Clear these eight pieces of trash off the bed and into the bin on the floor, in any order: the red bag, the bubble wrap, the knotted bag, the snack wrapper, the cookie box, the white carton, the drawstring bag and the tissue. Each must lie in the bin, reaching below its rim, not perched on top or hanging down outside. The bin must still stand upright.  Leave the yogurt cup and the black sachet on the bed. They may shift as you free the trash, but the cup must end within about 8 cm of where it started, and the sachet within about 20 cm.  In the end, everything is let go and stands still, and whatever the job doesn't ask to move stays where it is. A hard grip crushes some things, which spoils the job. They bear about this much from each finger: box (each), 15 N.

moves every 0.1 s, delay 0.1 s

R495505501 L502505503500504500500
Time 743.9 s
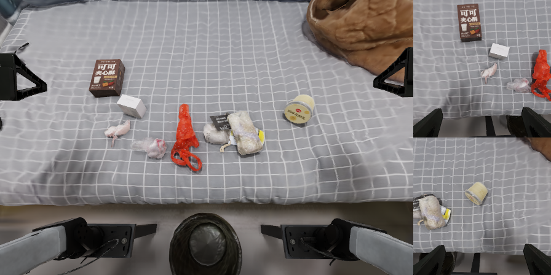C566 R587570307499588548600500502092 L413571306502588547600498498092

R491510502498499500500 L503509505499508501500
R483518502497498500500 L506518509499516502500
R478522503497498499500 L509523513499523502500
R475526503497498499500 L512527514498527502500
R475525502497499499500 L514527515498530502500
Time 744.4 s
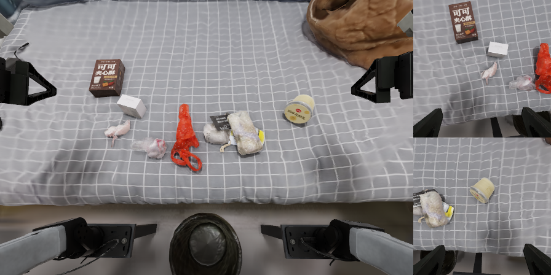C566 R580579308497590543600500507092 L414578309507589544598501482092

R475524501498500499500 L514527515499531502500
R476523501498500499500 L515526514500531502500
R476524501498500499500 L515526514500531501500
R476524502497500498500 L515526514500531501500
R476526503497500498500 L515527514500532501500
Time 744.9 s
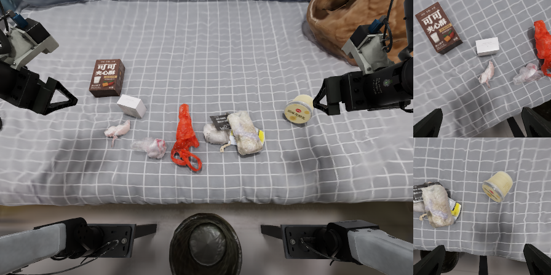C566 R567591310496593538599499513092 L417590316519591536585503447092

R476528505496500499500 L516527514500532501500
R476530505495500499500 L516526514500532501475
R475530504495500499500 L517526514500532501475
R475530504495500498500 L516526515500532501489
R475530504495500498500 L516524516501532501500
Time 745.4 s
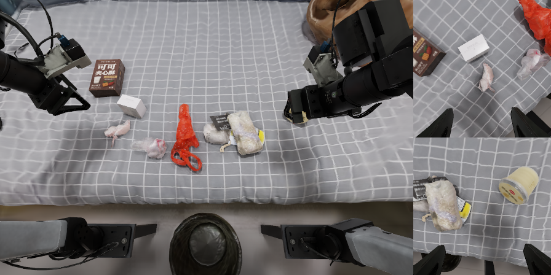C566 R557602311496595532599499516092 L420601320526594523564501423068

R476531505495500498500 L515521517503531500500
R475531504496499499500 L515518520504531500500
R475530504496499499500 L514516522505531500500
R475530503495499499500 L514516522504531500500
R473529504495499498500 L515517521504531500500
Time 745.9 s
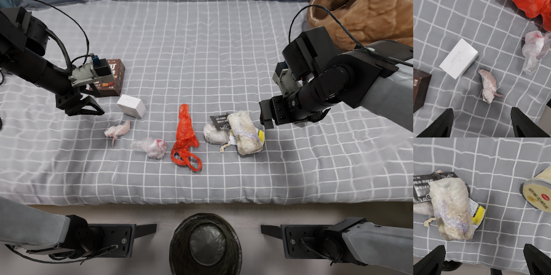C566 R544616313496597525598499520092 L424614326530595508529499404068

R472528504495498498500 L515517521503531500500
R470522505496498499500 L515515521503530500500
R471514507498499499500 L513512521503527500500
R474506510500499501500 L511508518503522500500
R478499512 L510505518503520501500
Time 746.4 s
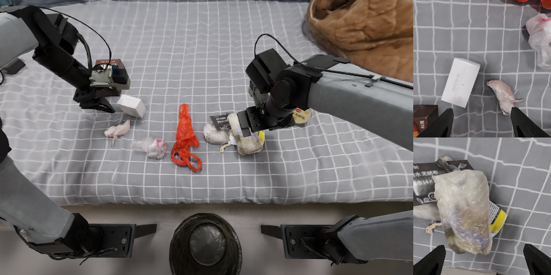C566 R535626313498599516597498523092 L428621332531595498500498400068

R483497511502500501500 L510503517503518501500
R484496509 L509503516502516500500
R486496508 L508503513502514500500
R489496507 L506503512502512500500
R491495507 L507501511502511500500
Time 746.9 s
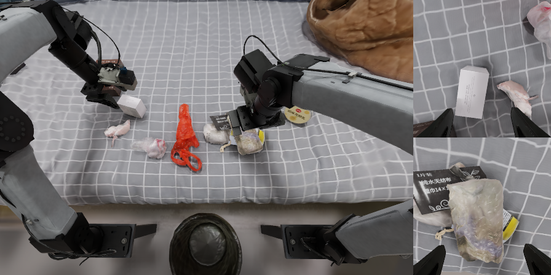C566 R531627314498599516597499523092 L430623337529596493484497401068

R493495507 L507501511502510500500
R494495506 L508501511501510500500
R495495506 L507501509501509499500
R495495506 L506501508501507499500
R495495506 L504500505502505499500
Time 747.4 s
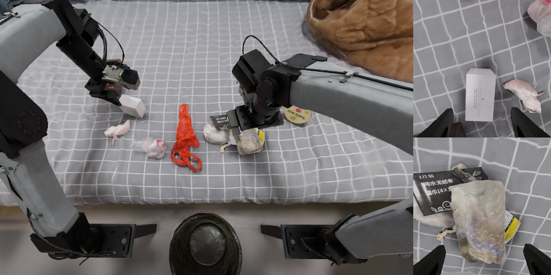C566 R530627315497599517597499523092 L431624339527596490475497403068

R496496505 L504500504502504499500
R497497503 L504499504501503499500
R499499502 L504499503501503499500
L504500503
L503501501
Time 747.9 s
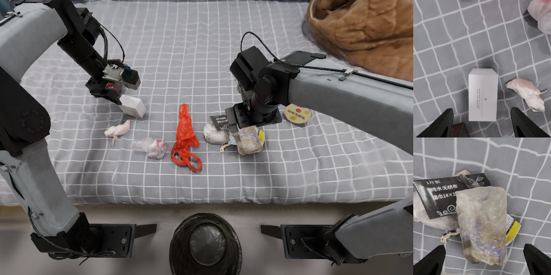C566 R529626316497598518597499523092 L432624340527596490472498404068

L502500501
hold
hold
hold
hold
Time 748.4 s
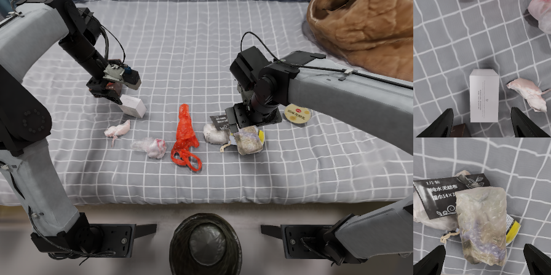C566 R529626316497598518597499523092 L432624341527596491471499404068

hold
L501508500
L501515499
L501529496499500499495
L502540492497500499495
L501536490497500499495
L501529490497500499495
L501522491497500499495
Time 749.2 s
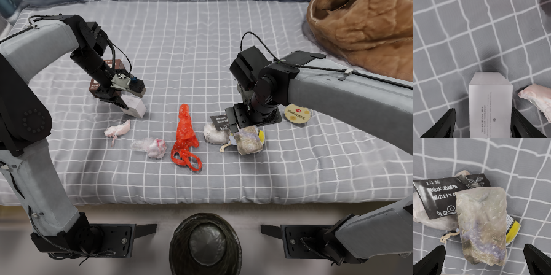C566 R529626316497598518597499523092 L433635341528596492471501404060

L501519492497500500495
L501515492497500500495
L500513492497500500495
L500510493497500500495
L500508493497500500495
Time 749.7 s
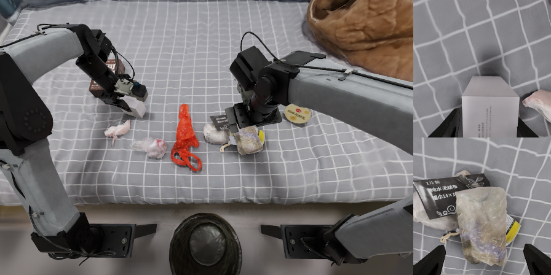C566 R529626316497598518597499523092 L433638341528596492471500404050

L500508493498500500495
L500507494498500500495
L500506493498500500495
L500504495498500500495
L500502497499500500495
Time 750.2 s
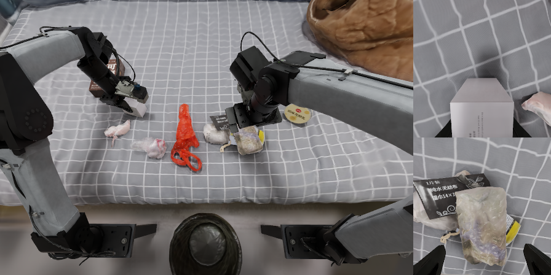C566 R529626316497598518597499523092 L433640339528595490471498404041

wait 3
L500494498
L500487498
L500473500
L500460501
L501451503506500500500
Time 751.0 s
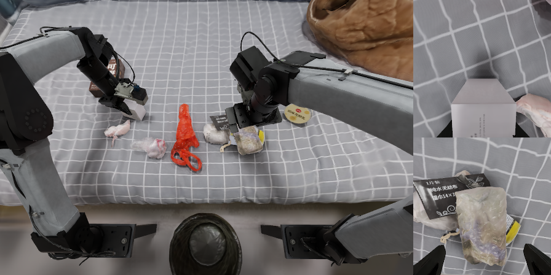C566 R529626316497598518597499523092 L433636336528595484471493405041

L503449499508500500500
L506453486507499500500
L508455478508499500500
L509464469506498500500
L510471466505497500500
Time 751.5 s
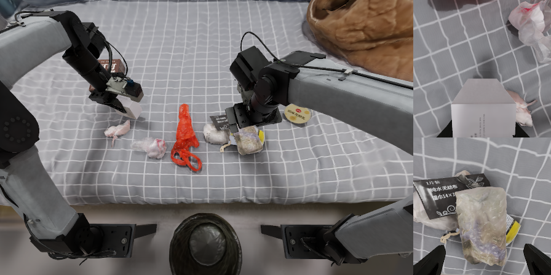C566 R529626316497598518597499523092 L436625326528595486470495405041

L510478465504497500500
L510481465504497500500
L510483465504496500500
L510485465504496500500
L510486465504496499500
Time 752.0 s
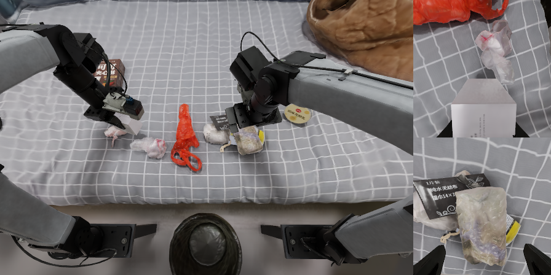C566 R529626316497598518597499523092 L440622311527595486470495405041

L510487465504496499500
L510488465504496499500
L510488465504496499500
L510489465504496499500
L510490465504495500500
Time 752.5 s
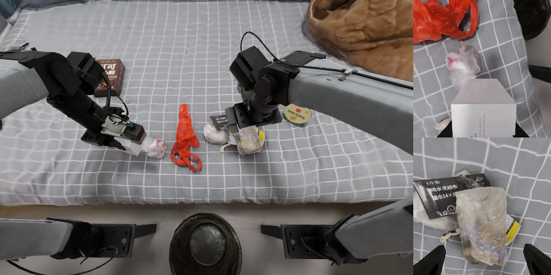C566 R529626316497598518597499523092 L444621293527595487471496404041

L511490465503495500500
L510491465503495499500
L509492465503495499500
L509493467502495499500
L507493478502495499500
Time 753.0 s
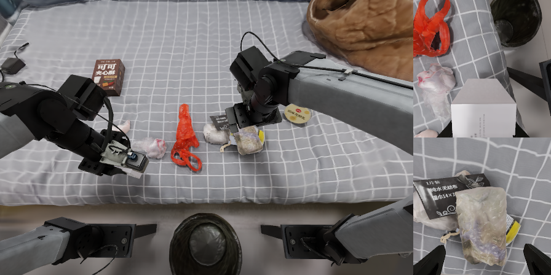C566 R529626316497598518597499523092 L448620278527596489471498404041

L506494482501494499500
L505494483501495500500
L505494483501495499500
L504494486502495499500
L502494489501495500500
